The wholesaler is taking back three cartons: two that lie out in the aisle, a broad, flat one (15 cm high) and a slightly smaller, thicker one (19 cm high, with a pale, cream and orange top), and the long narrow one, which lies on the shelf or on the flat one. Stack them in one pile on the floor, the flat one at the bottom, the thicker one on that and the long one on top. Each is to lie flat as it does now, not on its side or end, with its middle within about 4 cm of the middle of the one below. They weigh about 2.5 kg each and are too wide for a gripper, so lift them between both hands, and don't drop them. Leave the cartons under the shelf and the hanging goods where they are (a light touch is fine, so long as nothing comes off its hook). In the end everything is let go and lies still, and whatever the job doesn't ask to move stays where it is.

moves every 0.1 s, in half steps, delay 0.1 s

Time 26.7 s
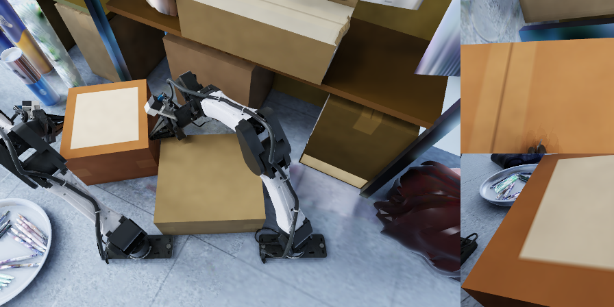C560 R442680366415531458461516591000 L373689392562539568535409520000

R475490432504486501500 L533502507496506495500
R476490436504486501500 L533502505494506495500
R477490438504486501500 L533502505494506495500
R477488440504486501500 L533502505494508495500
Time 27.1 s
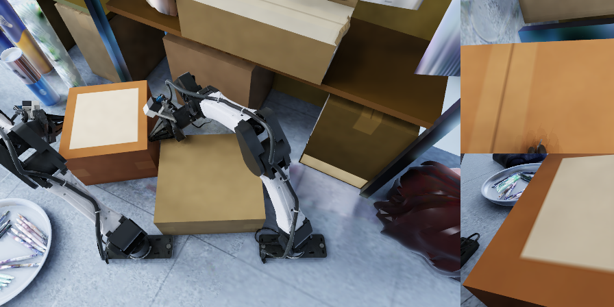C560 R441681365415531457461516590000 L373689392562539568535409520000

R477488440504486501500 L533502505494506495500
R478488442504486501500 L533502505494506495500
R476488442504488501500 L533502505494506495500
R474490435504486501500 L535504504494506495500
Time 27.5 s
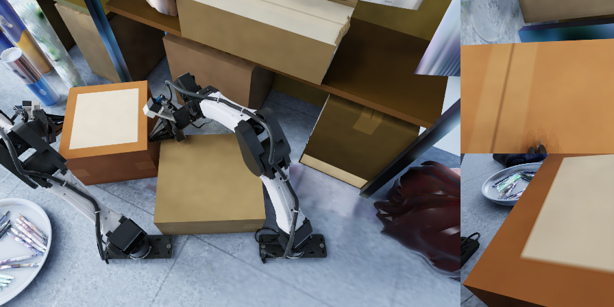C560 R441681365415532457460516590000 L373689392562539568535409520000

R472492429504484501500 L536504502494506495500
R470494423506484498500 L537504499494506495500
R469498420506482498500 L537504499493506496500
R467498414510482497500 L539504498493508496500
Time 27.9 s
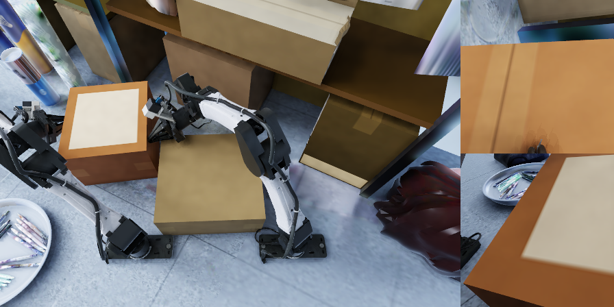C560 R441680363416532456459516590000 L373689392562538569535408519000

R466498410511482495500 L539504498490508495500
R465498406512482492500 L543504497490510495500
R467498406514482491500 L546504499488510495500
R469498407512482492500 L551506497488512495500
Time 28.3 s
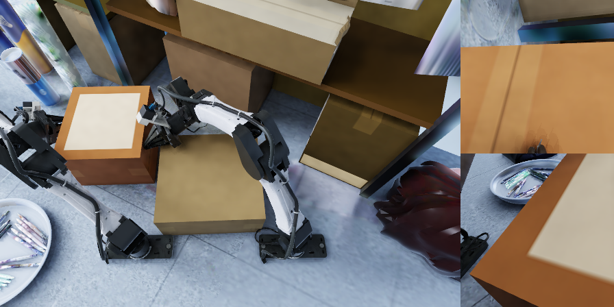C560 R438681356419535453455516588000 L374689391562538568534408520000

R472498410512482492500 L555508496486512496500
R477498413510482493500 L563508493484514495500
R479498417511484495500 L566510490482516495500
R482498434510488497500 L560508490484516496500
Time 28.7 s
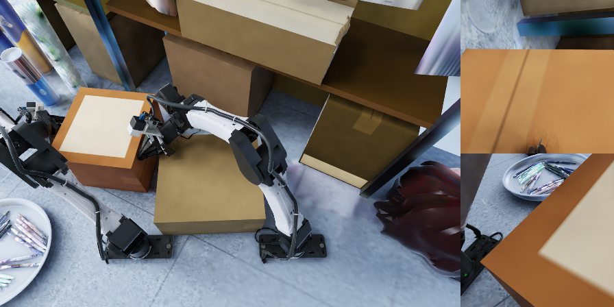C560 R435681347424538447450517585000 L377690391565539566533408522000

R486498441510488497500 L561508488482516495500
R490496449510490497500 L560508486482516495500
R492496452511492496500 L560510484480514496500
R493496458511494496500 L554510484482514497500
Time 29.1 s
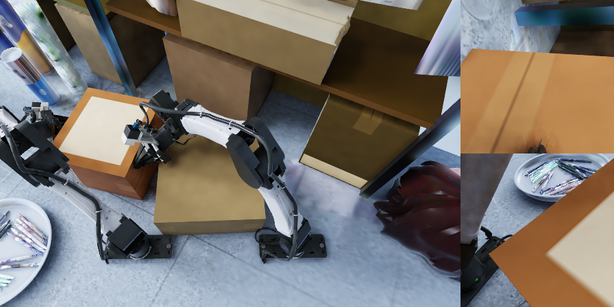C560 R433681342427539444447518583000 L379690391567539563531408523000

R495496462511494496500 L555510481480514496500
R496496466510494497500 L554510479480514496500
R498496467511494496500 L554512477478514496500
R498496471512496498500 L552512478480514498500
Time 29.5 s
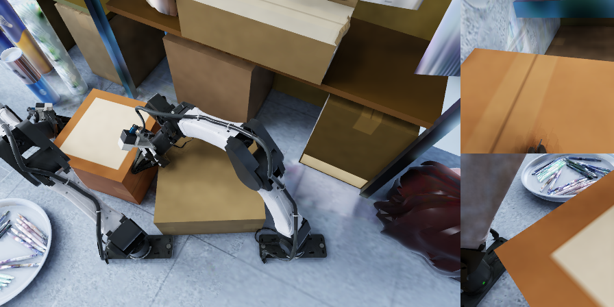C560 R433681338429540442445519581000 L382690390569539561529408525000

R498496473512496498500 L552512478479514498500
R498496473512496498500 L551512476479516498500
R499496475510496499500 L549510477479516498500
R498496480511498501500 L548510479480514498500
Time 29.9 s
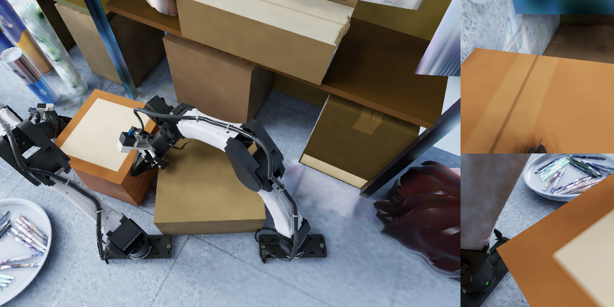C560 R433681336430540441444520580000 L383690390570538561529408526000

R499496482511498501500 L546510480481514500500
R499496484511498501500 L544512480481514500500
R497494484511498501500 L544512480481514500500
R497494484511498501500 L544510480481514500500
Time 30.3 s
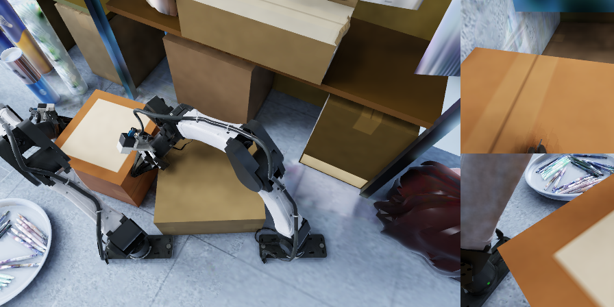C560 R433682336430541441444520580000 L383690389570539560529408526000

R497494484511498501500 L544510480481514500500
R497494484511498501500 L544510480481514500500
R499494484509498501500 L533510486485510500500
R503494482506498500500 L522508491488508502500
R505494482504498499500 L511506496492506500500
R507494481502498499500 L500506500494504502500
R509494483499498498500 L491504505499502502500
R511496482498498499500 L480506510503498503500
R511496482 L475514508504498507500
R511496482 L473518500504498507500
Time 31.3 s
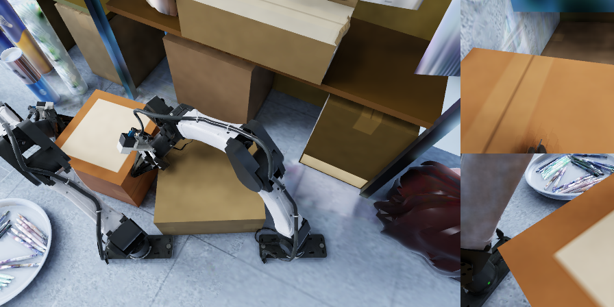C560 R433682336430541441444520580000 L383689390570539560530408526000

R511496482499498496500 L460528487507498515500
R509496483 L447538477507498523500
R509496483501498496500 L436550455507500529500
R507496483503500495500 L435560438506504532500
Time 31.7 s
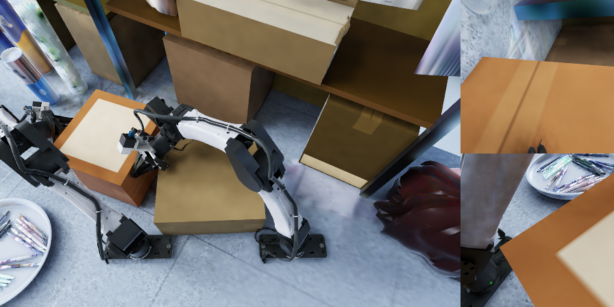C560 R433682335431541441444522580000 L377690388566542563537410521000

R506496486 L455556449503506524500
R505496488505500494500 L462562443501508525500
R503494495505500494500 L466568435502512527500
R502496499 L472560444501510523500
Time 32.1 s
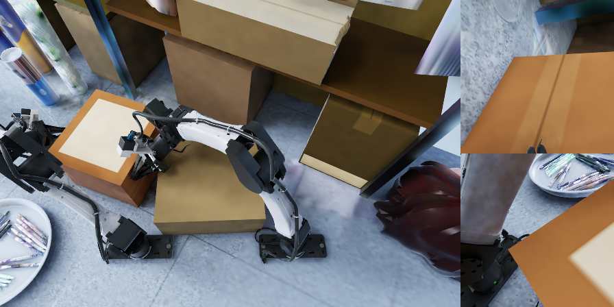C560 R434682333432543440444523580000 L371695380561547563549414517000

R499494504506502498500 L470560436501512525500
R497492503 L473562427502516529500
R497492503 L479554439503514522500
R498494501503500497500 L485554429503516524500
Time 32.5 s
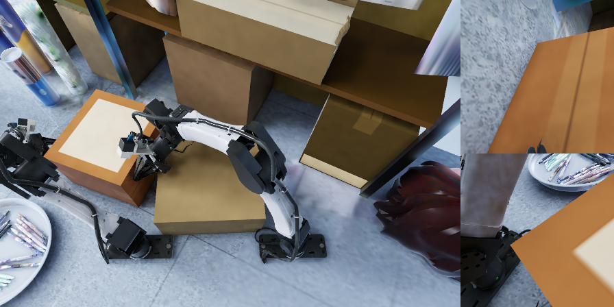C560 R435682333433545441445523580000 L367700373559552562558419512000

R498496501 L491552430504518526500
R496496501 L495546435503516522500
R498502501503502497500 L496534440503516522500
L501524448503516522500
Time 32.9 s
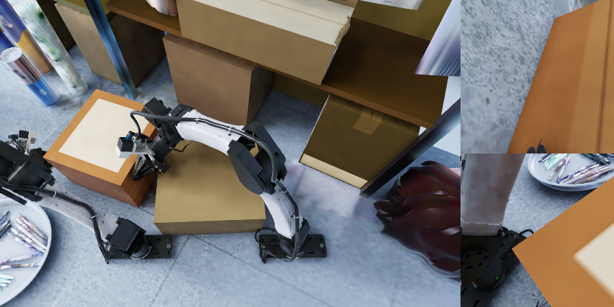C560 R434682333433547442446522581000 L366707363559555559566425505000

L504520451502516520500
L500510458501512518500
L499504463501510518500
L500502466501508516500
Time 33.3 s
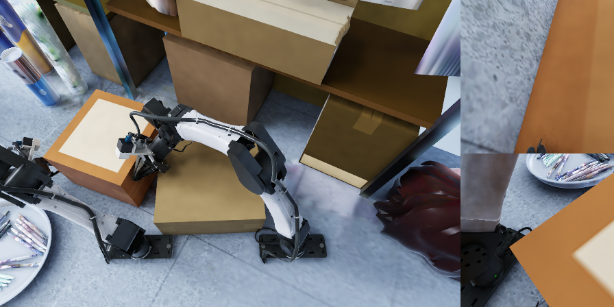C560 R434682333433548443446522581000 L368710359559557557570428500000

L500502473500506513500
R498498501 L499500477499504511500
R498498501 L500500481499502509500
R494496502 L504498480499502509500
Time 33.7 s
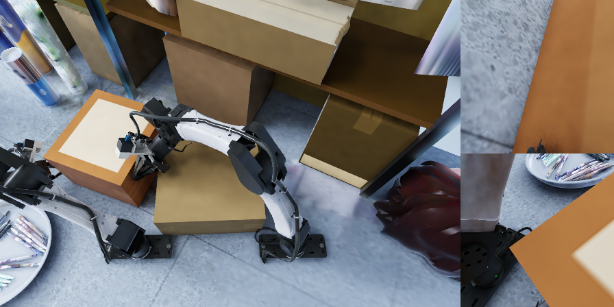C560 R434682333433548443446522581000 L369710357559558555571430498000

R492494502 L506496479499500509500
R494498502 L504496480498500507500
R496504501 L503496482498500507500
R496506501 L503498482498500507500
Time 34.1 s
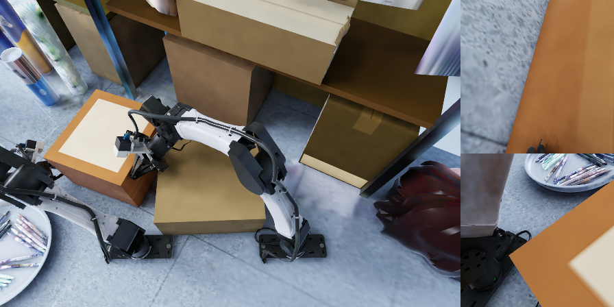C560 R433680334433548444446521582000 L370710356559559555572430497000

R498506501 L501498483498500507500
R498510501 L501498483
R500512500 L501500483
R500512500 L501500483
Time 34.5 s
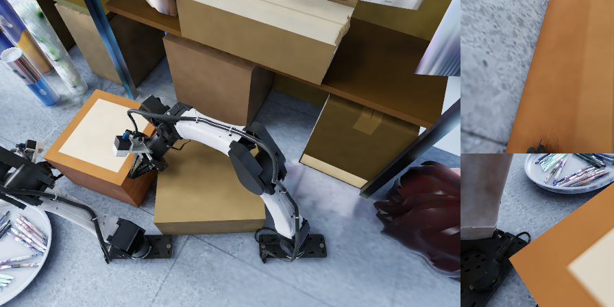C560 R433680334432548444446520582000 L370710356558559556573431497000

R500512500 L501498483
R498512501 L502500487
R498512501 L503502491
R498512501 L502502493
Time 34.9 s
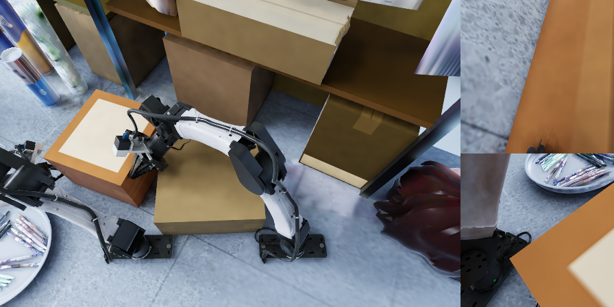C560 R433679334433548444446520582000 L370709355557560556574433497000

R498512501 L503502495
R499512502 L503502495
R501512502 L503502495
R501508502 L503502495
L503502497
